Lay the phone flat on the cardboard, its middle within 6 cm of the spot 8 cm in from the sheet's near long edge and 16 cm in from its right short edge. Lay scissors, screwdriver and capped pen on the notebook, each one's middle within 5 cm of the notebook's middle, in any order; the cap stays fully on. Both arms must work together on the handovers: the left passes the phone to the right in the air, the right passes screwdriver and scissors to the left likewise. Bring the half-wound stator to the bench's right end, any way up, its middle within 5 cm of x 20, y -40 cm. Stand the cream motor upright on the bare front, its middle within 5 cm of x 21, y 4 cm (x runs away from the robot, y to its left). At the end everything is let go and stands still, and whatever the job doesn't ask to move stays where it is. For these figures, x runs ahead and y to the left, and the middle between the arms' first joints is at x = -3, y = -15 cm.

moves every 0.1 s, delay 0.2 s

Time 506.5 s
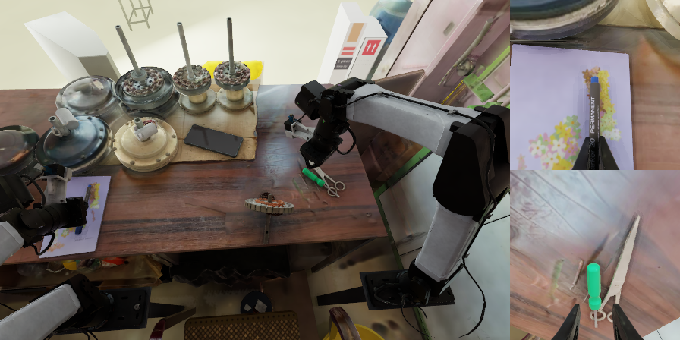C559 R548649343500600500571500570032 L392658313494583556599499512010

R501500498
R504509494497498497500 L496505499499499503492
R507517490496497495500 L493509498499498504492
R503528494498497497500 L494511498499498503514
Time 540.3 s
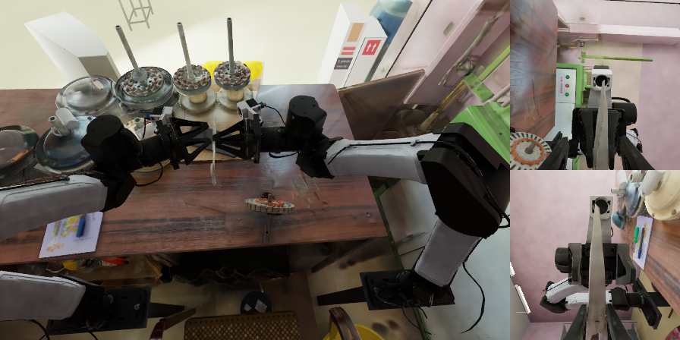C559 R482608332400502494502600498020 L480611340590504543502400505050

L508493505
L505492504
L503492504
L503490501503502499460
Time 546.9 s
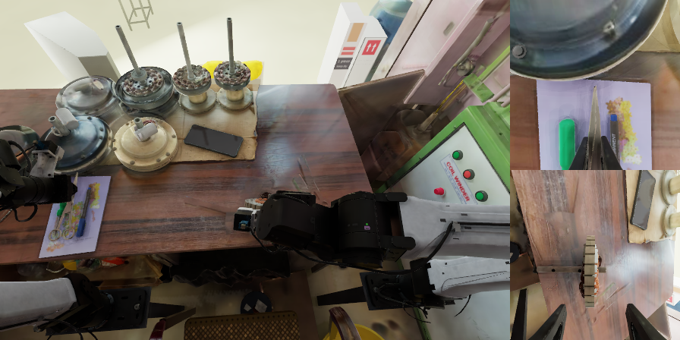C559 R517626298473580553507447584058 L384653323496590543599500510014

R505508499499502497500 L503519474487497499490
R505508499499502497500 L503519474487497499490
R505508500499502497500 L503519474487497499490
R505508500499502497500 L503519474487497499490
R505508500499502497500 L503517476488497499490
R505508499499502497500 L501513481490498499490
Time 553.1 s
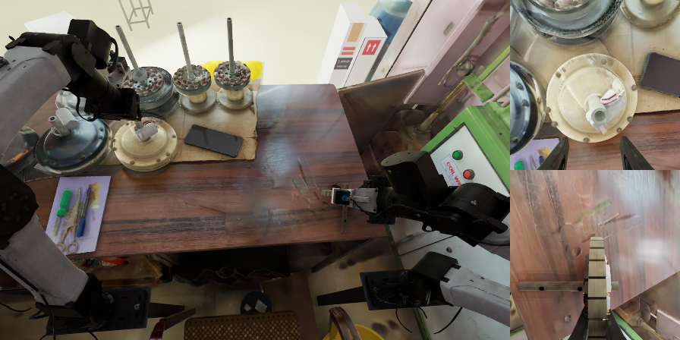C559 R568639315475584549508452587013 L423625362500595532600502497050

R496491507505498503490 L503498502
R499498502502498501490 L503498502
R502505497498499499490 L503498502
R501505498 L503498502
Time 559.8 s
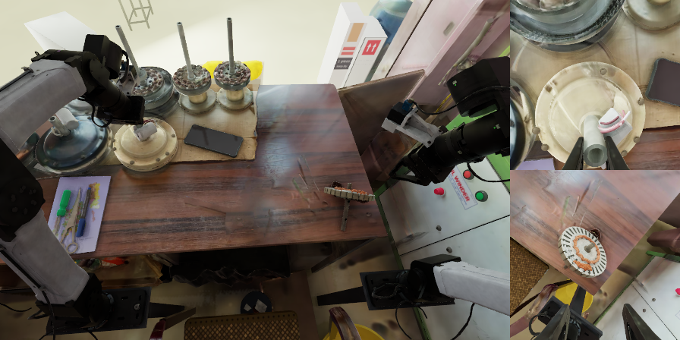C559 R581610317479595521574501567052 L424634366499594534600503495021

R499494500503498501500 L509377538544499496490
R498494500503498501500 L509377533541499496490
R498494500503498501500 L511374530541500496490
R499494500503499501500 L513372528541500495490
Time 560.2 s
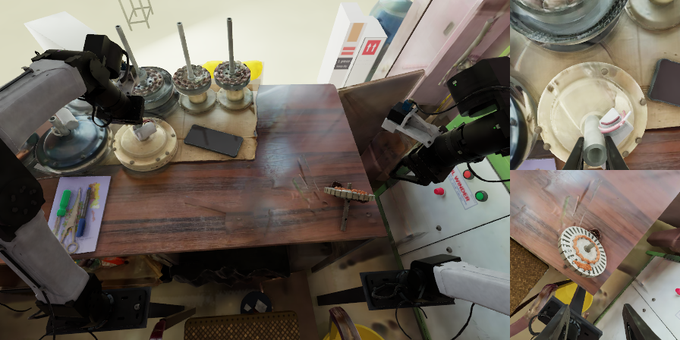C559 R581610317479595521574501567052 L423634366497594533600504496021

R499494500503499501500 L521372521541504495490
R498494500503498501500 L525372515541507494490
R498494500503498502500 L534369506543512493490
R498494500503498502500 L543367496543516490490
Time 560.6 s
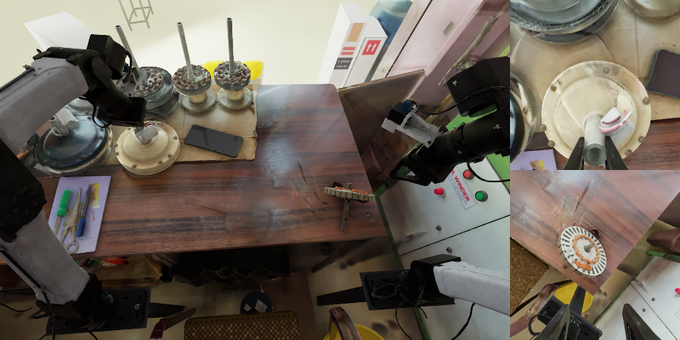C559 R581610317479595521574501567052 L426633363498596529600504494020

R498494500503498502500 L548368486543518489490
R498494499503498502500 L551372481543517488490
R498494499503498502500 L549378484545514487490
R497494499502498501500 L546385489547511487490
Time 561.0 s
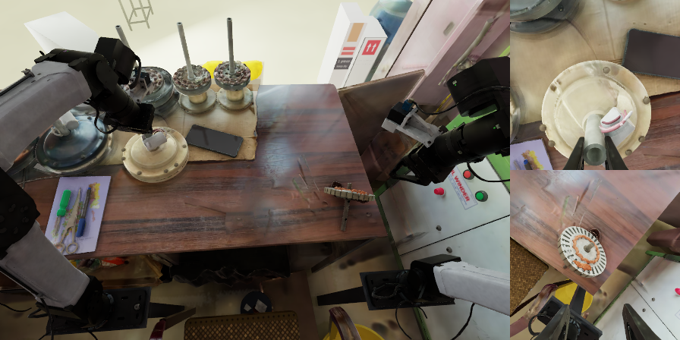C559 R581610317479595522574501567052 L437629352505596527598500480020

R497496500 L541395494547507487490
R498496500 L538402499547504488490
R498496500 L539406503546503486490
R498496500 L541409507546503483490
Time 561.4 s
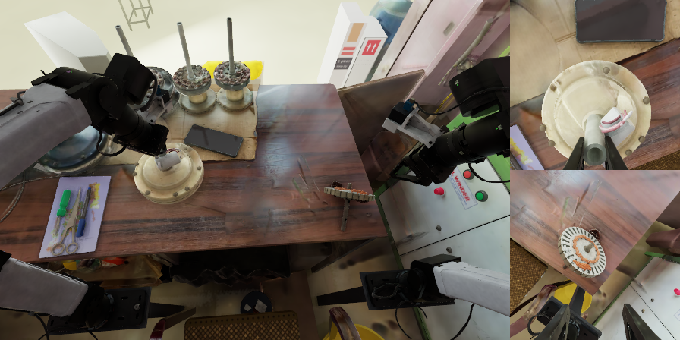C559 R582609317479595522574501568052 L450628334510596526594499465020

R498496500 L540411515545502480490
R498496500 L540413521545501478490
R498496500 L536415530543498477490
R498496500 L533417536543496476490
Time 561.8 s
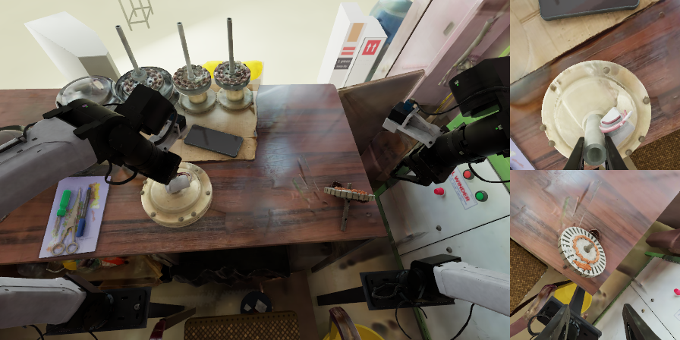C559 R582609317479595522574501568052 L457631322510596525590502457020

R498496500 L530418541542495476490
R499497500 L529418543542494476490
R499498499 L527419543540495477490
L526422542538496478490
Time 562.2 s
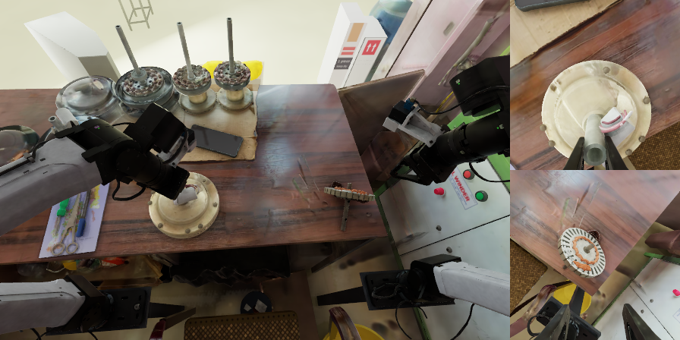C559 R581609317478595523573500568052 L460634318512596527590501456020

L519451525523498484490
L511480507509499491490
L507495496502500494490
L502509486495500497490
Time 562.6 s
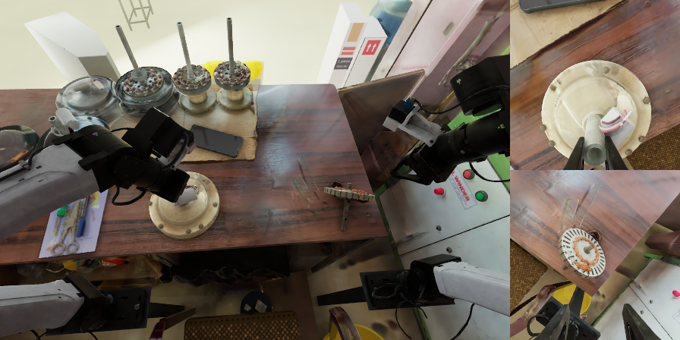C559 R581608317478595523573500568052 L460634317511595529590503456020

L502508486495500497540
L502508487495500497540
L502506490497500497532
L500503495499499498506
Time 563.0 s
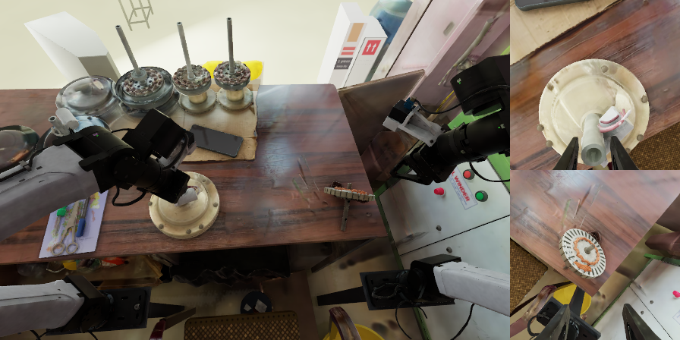C559 R581608317478595523573500568052 L461635315513596526590499456058

L499503497
L498502497
L498502498
L497502498
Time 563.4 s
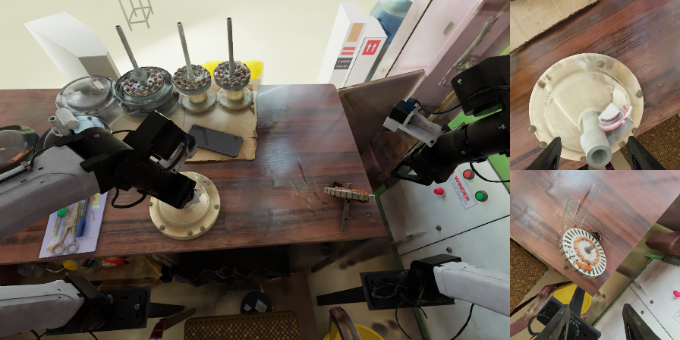C559 R581608317478595523573500568052 L461635314515596524590497456064

L496498504505499501500
L495494509508499501500
L492486504507499502500
L489477497505498502500
L487465491504498503500
L486457488504498503500
L486455487504498503500
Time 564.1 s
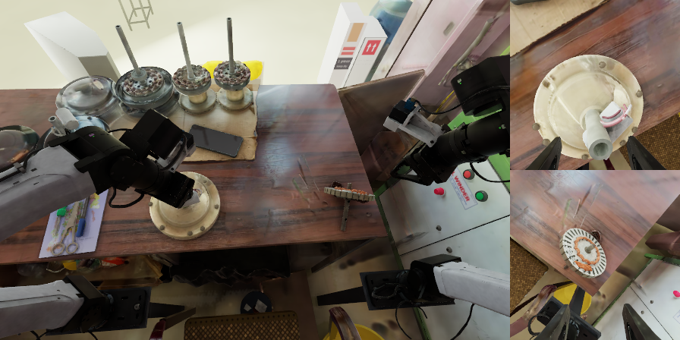C559 R581608317478595523573500568052 L460631314514596526590499456064

L484457486503498503500
L489468490502498502500
L493478494502500500500
L496489496
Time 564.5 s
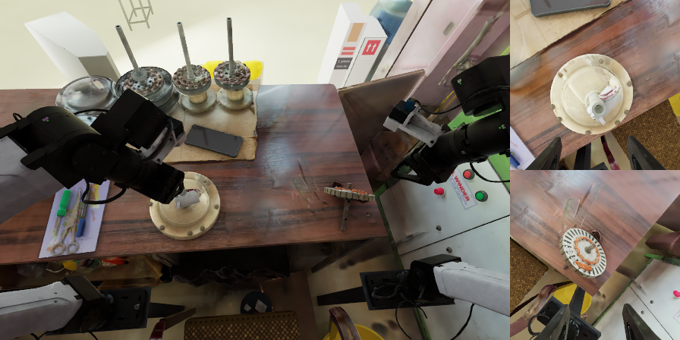C559 R581608317478595523573500568052 L458617311514595528590500456064

L496494498
L497495499
L498495501503499500500
L499494502504499499500
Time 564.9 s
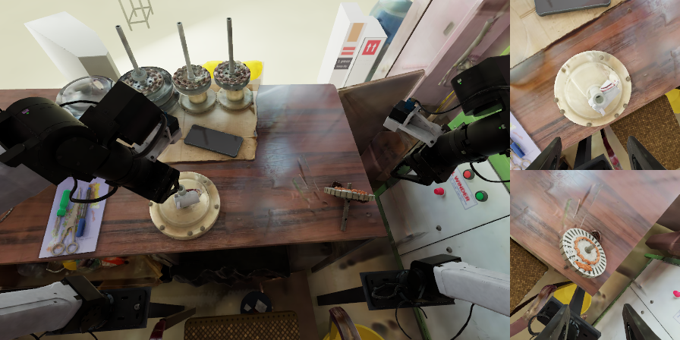C559 R581608317478595523573500568052 L458616310513595527590500456064

L499494502504499499500
L499494502504500499500
L499494502504500499500
L499494502504500499500
L499494502504499499500
L499494502504499499500
L499495502503500499500
L499496502503500499500
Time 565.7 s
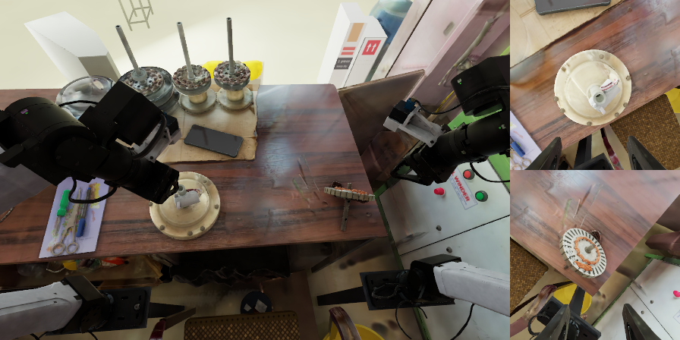C559 R581608317478595523573500568052 L457615309513595527590500456064

L500496502503500499500
L500496502503500499500
L500496502503500499500
L499496502503499499500
L499496502503499499500
L499496502503499499500
L500496502503500499500
L500496502503500499500
L500497502
L500498503
L500498503
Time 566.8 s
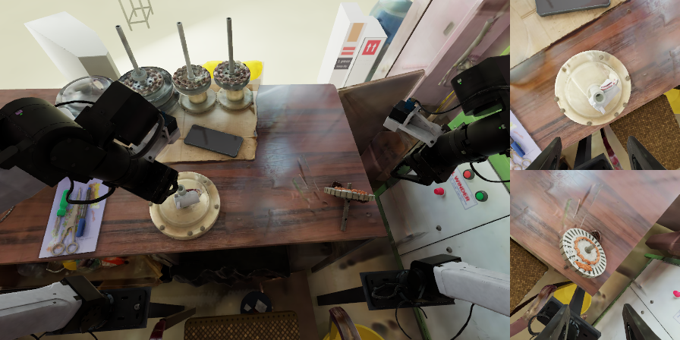C559 R581608317478595523573500568052 L457615309514595528590500456064

L500498503
L500498502
L500498502
L500498502
L500499502
L500500502
L500500502
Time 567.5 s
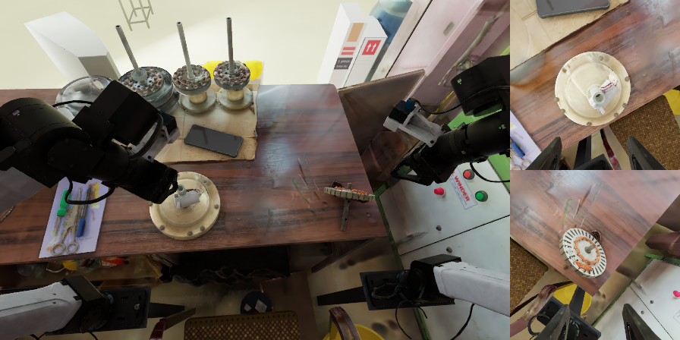C559 R581608317478595523573500568052 L458614310515595529590500456064

L499500502
L499499502
hold
hold
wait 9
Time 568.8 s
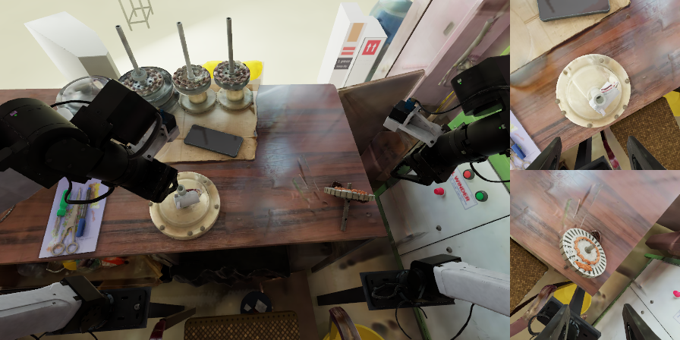C559 R581608317478595523573500568052 L458614310515594530590500456064

done
